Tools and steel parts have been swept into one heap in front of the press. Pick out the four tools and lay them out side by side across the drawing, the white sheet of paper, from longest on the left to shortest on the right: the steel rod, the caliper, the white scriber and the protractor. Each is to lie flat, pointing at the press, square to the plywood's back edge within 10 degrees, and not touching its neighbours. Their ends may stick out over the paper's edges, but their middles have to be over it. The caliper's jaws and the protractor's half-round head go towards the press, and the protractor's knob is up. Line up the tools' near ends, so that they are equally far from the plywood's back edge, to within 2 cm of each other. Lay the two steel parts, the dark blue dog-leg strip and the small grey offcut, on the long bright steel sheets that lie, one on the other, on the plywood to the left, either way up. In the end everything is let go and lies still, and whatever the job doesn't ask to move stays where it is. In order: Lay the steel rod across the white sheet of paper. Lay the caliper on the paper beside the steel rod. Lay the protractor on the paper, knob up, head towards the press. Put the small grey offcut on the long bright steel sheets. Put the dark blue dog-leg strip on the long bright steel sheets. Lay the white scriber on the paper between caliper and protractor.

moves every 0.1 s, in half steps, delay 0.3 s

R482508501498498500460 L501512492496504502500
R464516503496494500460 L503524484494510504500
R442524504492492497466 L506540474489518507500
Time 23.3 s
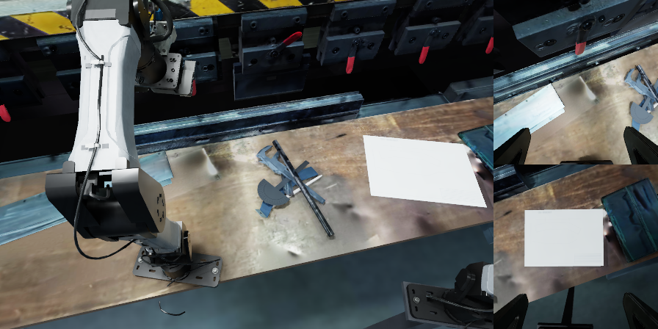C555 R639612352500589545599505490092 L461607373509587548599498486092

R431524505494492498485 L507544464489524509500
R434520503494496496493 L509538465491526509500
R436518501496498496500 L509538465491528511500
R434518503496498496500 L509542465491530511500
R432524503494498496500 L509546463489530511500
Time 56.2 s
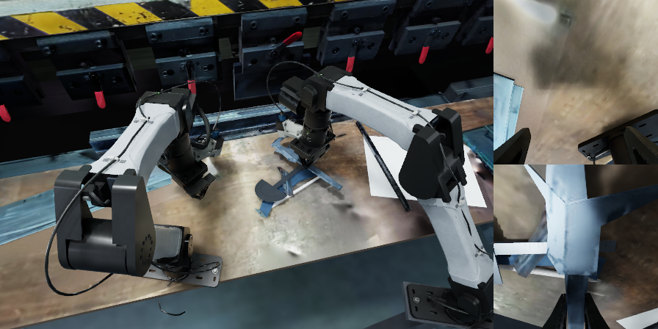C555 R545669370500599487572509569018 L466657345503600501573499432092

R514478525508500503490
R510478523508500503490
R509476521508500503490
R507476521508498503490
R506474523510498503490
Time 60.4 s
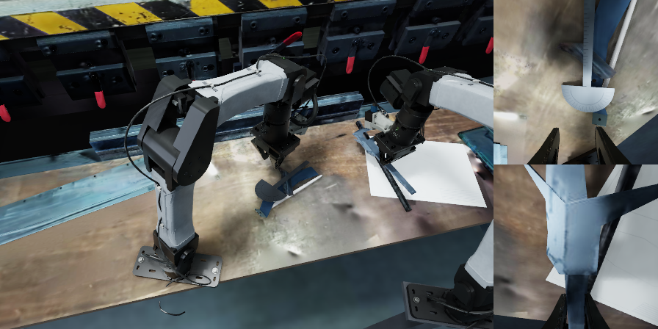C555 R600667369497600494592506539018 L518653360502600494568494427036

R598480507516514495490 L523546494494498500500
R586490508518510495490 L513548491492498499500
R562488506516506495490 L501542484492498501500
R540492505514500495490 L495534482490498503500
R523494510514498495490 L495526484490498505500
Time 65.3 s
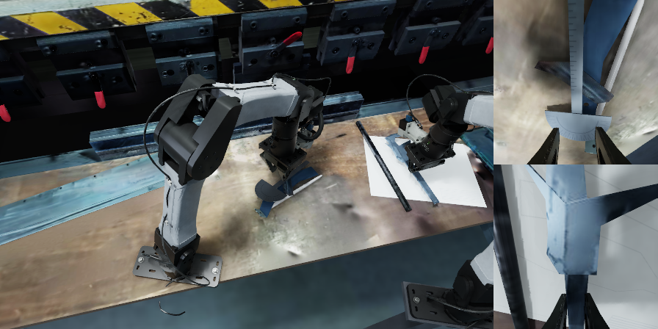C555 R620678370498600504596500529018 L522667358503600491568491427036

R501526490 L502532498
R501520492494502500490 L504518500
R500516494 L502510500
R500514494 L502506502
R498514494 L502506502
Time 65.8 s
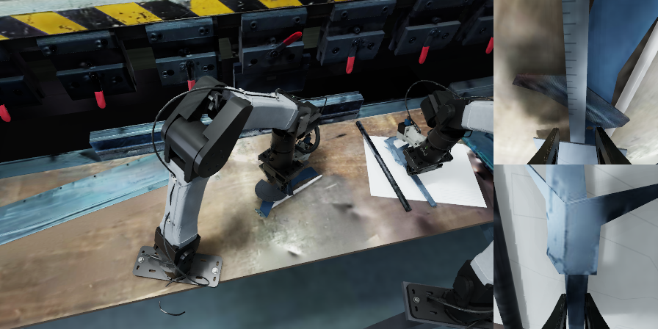C555 R620680370498600505596500529018 L522675357502599489568491427036

R498514494494502502524 L502506502
R498514494494502502524 L502506502
R498514494494502502519 L502504502
R498514494 L502504502
R498514494 L502504502
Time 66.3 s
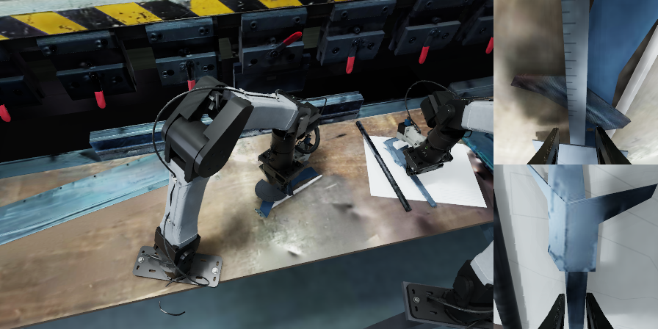C555 R620680370499600505596500529040 L522675357502599489568491427036

R498514496 L502504502
R498514496 L502504502
R500514496 L502504502
R500502496 L502504502
R500490496 L502504502
R500460498 L502504500
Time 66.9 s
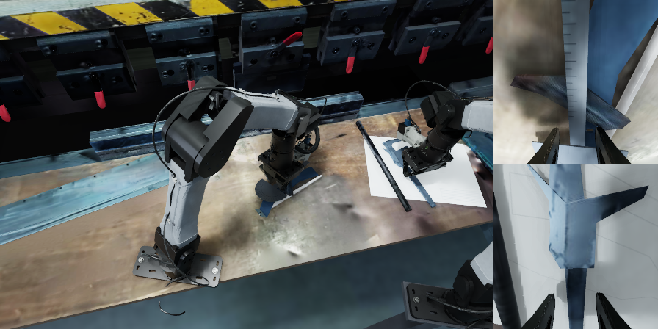C555 R620680370499600505596500529041 L522675357502599490568491427036

R499430508
R499434520508500501500
R501422520512500499500
R501416510508500499500
R501416510508500501500
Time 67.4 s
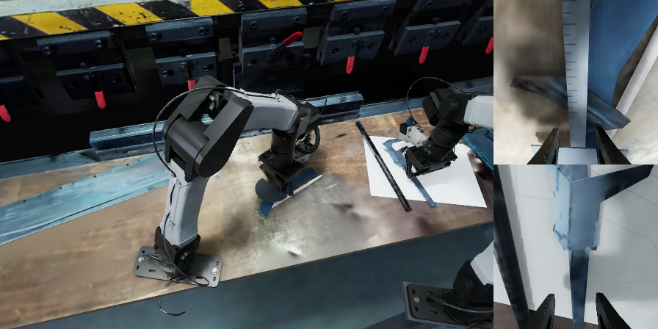C555 R621675368499600500596501529041 L522675357503599489568491427036

R502432502512500501500
R505452488510500501500
R506464476506500500500
R504480478
R502498474
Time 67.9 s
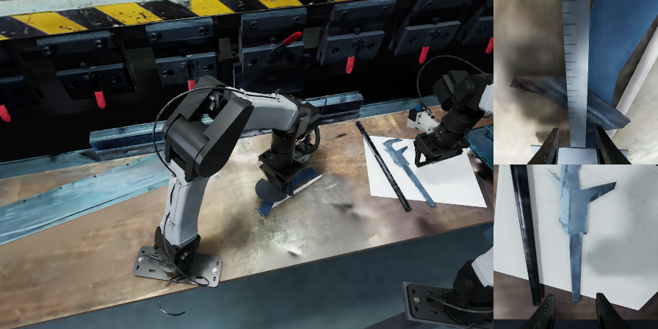C555 R621663367499600503596501528041 L522675357503599489568491427036

R502508472
R502508470
R504506476
R503504480
R501506482
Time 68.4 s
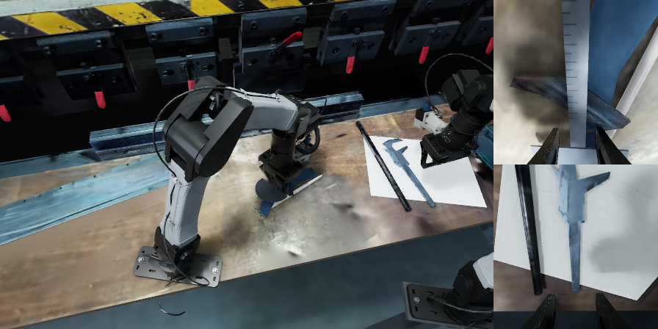C555 R622662363499600502596501527041 L522676357503599489568491427036

R501502486
R499500492
R500496496
R498496496
R498496496
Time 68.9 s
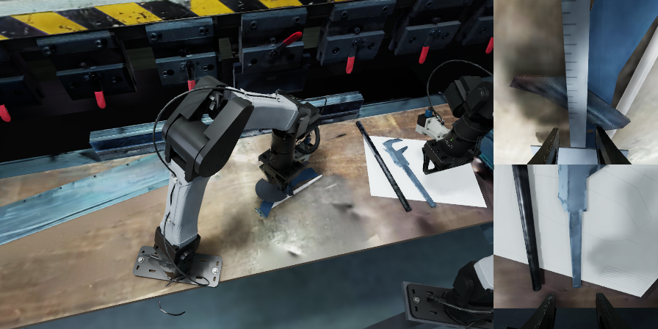C555 R623662360499600502596501527041 L522676357503599489568491427036

R498496496
R498496496
R498496496
R500498496
hold
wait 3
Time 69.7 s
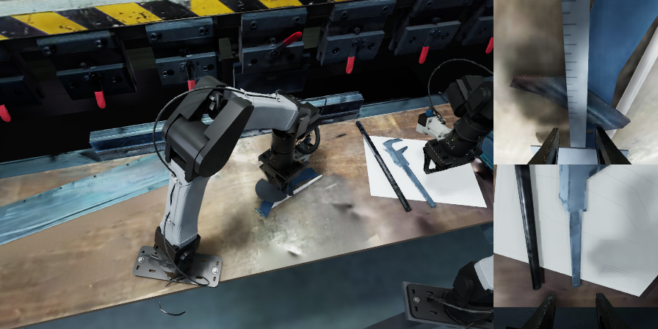C555 R623662360499600503596500528041 L522676357503599489568491427036

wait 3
L500502500500500500464
L500502500500500500464
L492502505502500504487
L490502505502498504487
L490504505502498504487
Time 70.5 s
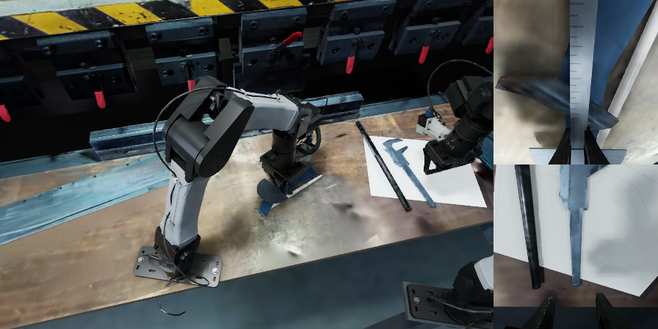C555 R623662360499600503596500528041 L524675356505599488567488427013

L490494505
L490484505
L489460507
L491434507
L503404512
L515384519510498495490
L537390517513500491490
L550402508515500491490
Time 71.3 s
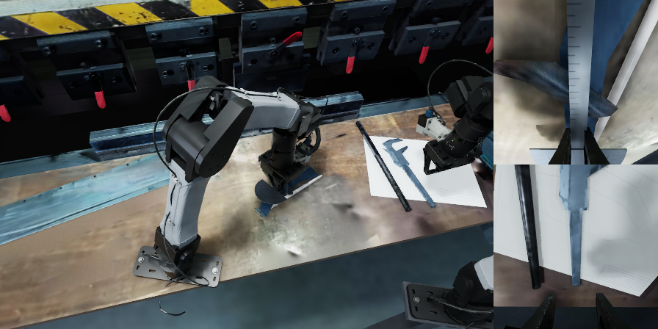C555 R623662360499600503596500528041 L522671354500599484568488428013

L554434502513500491490
L544466499510498495490
L530486500506496498490
L522490500504494498490
L520486507506496496490
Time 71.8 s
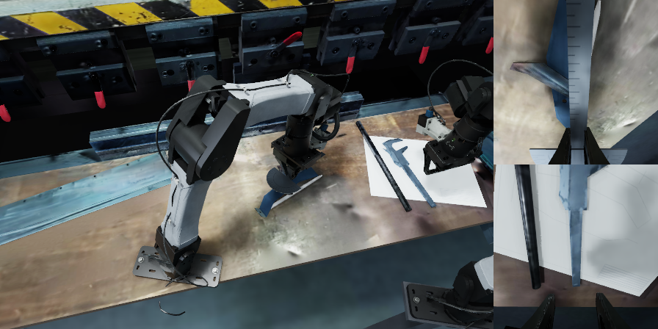C555 R623662360499600503596500528041 L530660354502599487566489426013

L519484511509496493490
L515486511508498495490
L513486509506498494490
L510490507504498496490
L506490506
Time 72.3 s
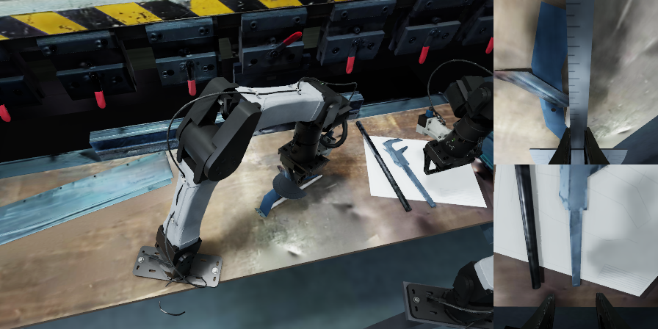C555 R623662360499600503596500528041 L534663352501599487567490427013

L502484506
L500480504
L498480504
L498478504
L498478504
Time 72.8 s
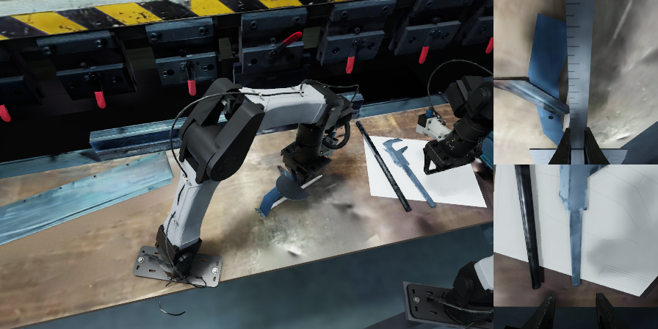C555 R623662360499600503596500528041 L535665353501599488568490427013

L498478504
L498478504
L498478504
L500478504
L502480506
L502480506
L502480506
L502480506
L502480506
L504480506504500496490
L503480508504500496490
L504484506
L502490504
L502492504
L502490504
L502490504
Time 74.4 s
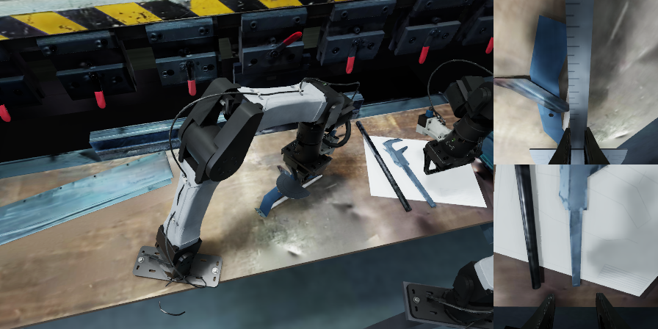C555 R623662360499600503596500528041 L535663353502599488568490427013

L502492504
L502492504
L500492504
L502492504
L502492504
L502492504
L502492504
R494494498506496500500 L502472500503498492490
R488488493512490501500 L504452496501496488490
R483480491520484501500 L507428490497494484490
R477476488522480502500 L513416487495492480490
R475478488522478504500 L515418483494492477490
R469478488522474504500 L515418483490490475490
R467478488522472504500 L515418481488490475490
R465478487522472504500 L515418483488488475490
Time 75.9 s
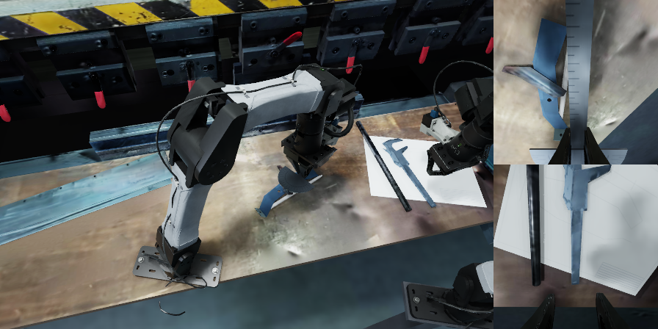C555 R622658358499599516594496534041 L536650351510599489568485428013

R461474485528470504500 L518418477482486473490
R459470481532466504500 L518418471476482468490
R455466479534464504500 L523428466470480466490
R453464479534462504500 L523436458465478463490
R453468479534460504500 L525440454461478463490
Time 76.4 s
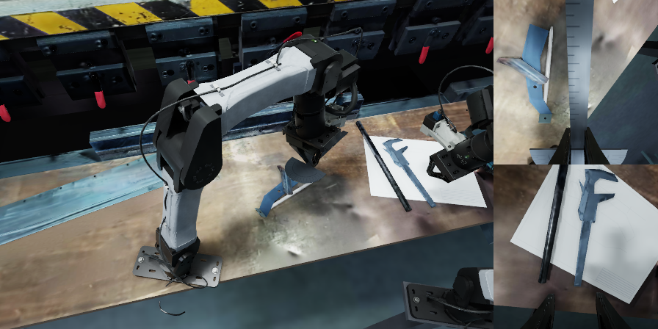C555 R617651355494594535588488546041 L538633347525595483569470434013

R453468479534460504500 L526444452459476463490
R451468478532460504500 L524452450454478465490
R450468476532458502500 L520458447450478468490
R450468476534458502500 L520458449450478468490
R450468476534458502500 L520456449450478468490
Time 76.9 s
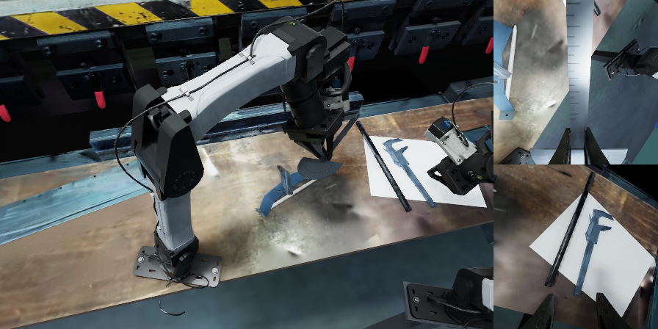C555 R610642351483581557577475558041 L541620339550583474567444451013

R450466476534460502500 L518454447448480470490
R450466476534458502500 L516454447446480470490
R450466476534458502500 L516456445446482472490
R450468474532458502500 L512458441444484474490
R450466474534460502500 L510460441441484478490
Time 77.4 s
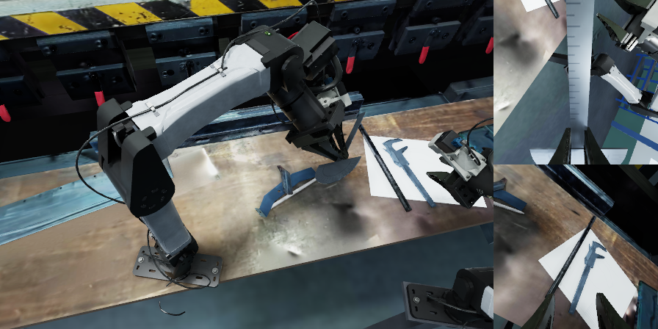C555 R602632347469562572564458564041 L545609332572561468554421473014

R450468472534460502500 L511464437439488480490
R452466472534460502500 L510472439439488484490
R452466470532458502500 L508480442439488490490
R452466470534458502500 L507496454444492498490
R452464468534458502500 L508506471452492502490
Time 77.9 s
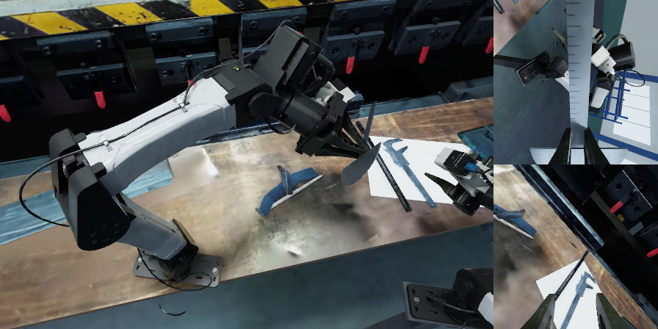C555 R594622342452541577550440563041 L549595324590530468530405495014

R452466466534460502500 L509522489465492508490
R454466467534460502500 L508530497475494510490
R454468467532460502500 L508530501485498511490
R456468467532460502500 L508528503491500507490
R456470467532460502500 L506526500496500506490
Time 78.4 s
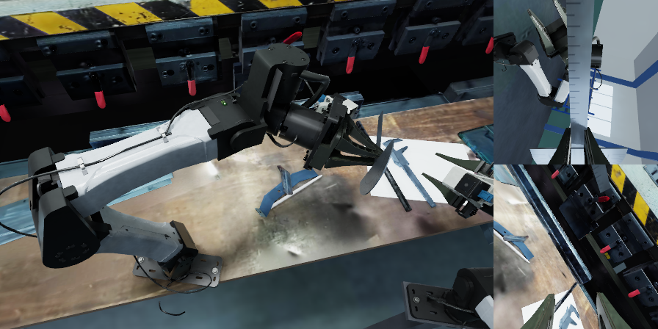C555 R585612336434519573537424553041 L549590318593516467523404518014

R458472465530462500500 L506526500496500506490
R458474465528462500500 L506526500496500506490
R458472465530462500500 L506526500498502506490
R456474467528462500500 L506526500
R458480473522464502500 L506526500
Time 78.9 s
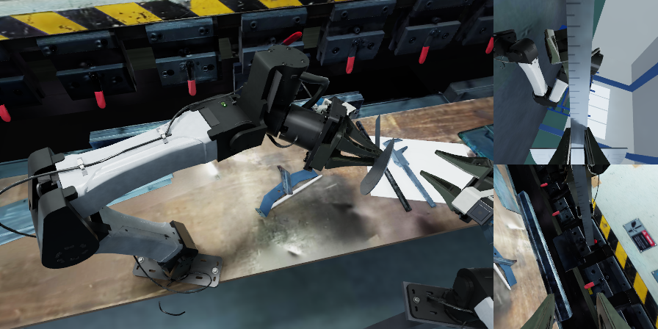C555 R578602330420499560528411536041 L549590318593516467524405521014

R469496488508474501500 L506526500
R470506500496482500500 L506524500
R468504506494488500500 L506524500
R469498510498492500500 L506524500
R477490518502498502500 L506524500
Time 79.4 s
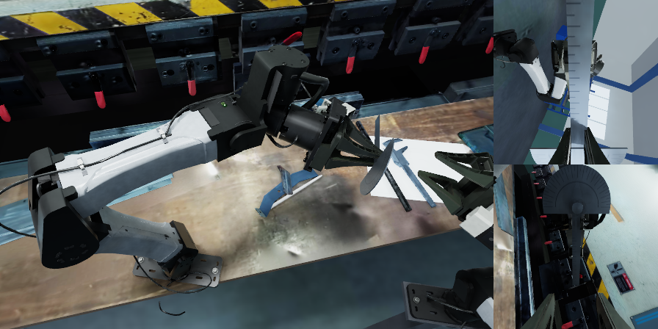C555 R571596322410488541522405521041 L549591318593516467524405521014

R487488519 L506524500
R487492519 L506524500
R485492519 L506522500
R482490521 L506522500
R484486523 L506520500
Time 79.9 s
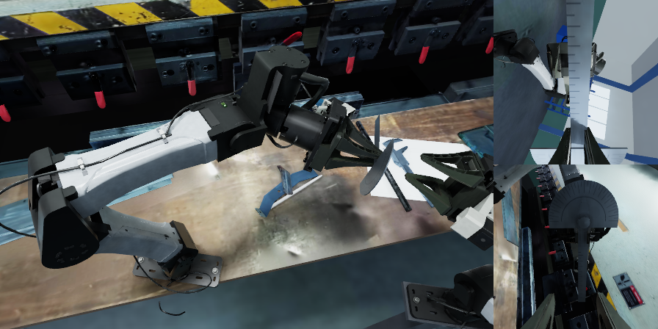C555 R566596322407488535521405522041 L549591318593517467524405521014

R489484519502506500500 L506522500
R493480516504506502500 L506520500
R497478512504504502500 L506520500
R497478510 L506520500
R497482510 L506520500
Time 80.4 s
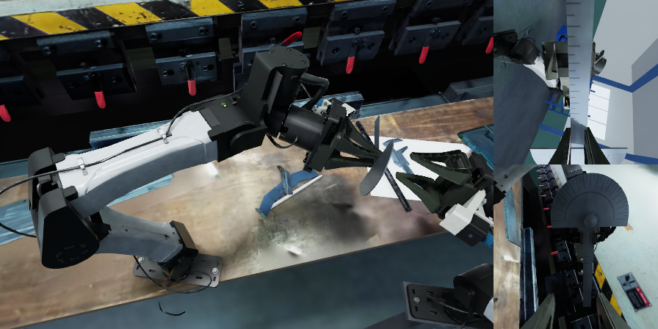C555 R563597323407489535520405523041 L549591318593517467525405521014

R497482508 L506520500
R497480508 L506518500
R497480508 L504510498
R497480508 L500504498
R497480508
